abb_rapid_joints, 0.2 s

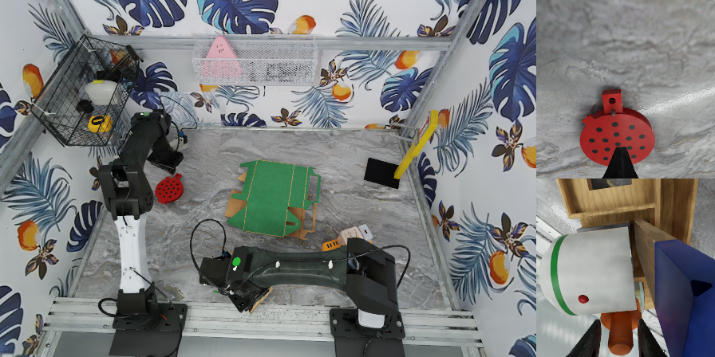R joints 81 103 77 -64 0 40, 49 16 90, -1 -1 -100, 66 -75 0, 32. L joints 3 140 131 -81 0 23, 470 331 71, -2 0 -100, -34 -94 0, 0. Camera -116 -43 903, 56 3 -83, 3 -100 -1
T_ROB_R: MoveAbsJ [81.4,102.7,76.7,-64.2,0.3,40.0], vmax, fine, tool0;
T_ROB_R: g_MoveTo 32.4;
T_ROB_L: MoveAbsJ [3.4,140.3,130.6,-81.2,-0.1,23.5], vmax, fine, tool0;
T_ROB_L: g_MoveTo 0.0;

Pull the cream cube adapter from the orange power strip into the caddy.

T_ROB_R: MoveAbsJ [81.7,101.8,80.0,-67.8,1.1,41.1], vmax, fine, tool0;
T_ROB_R: g_MoveTo 33.7;
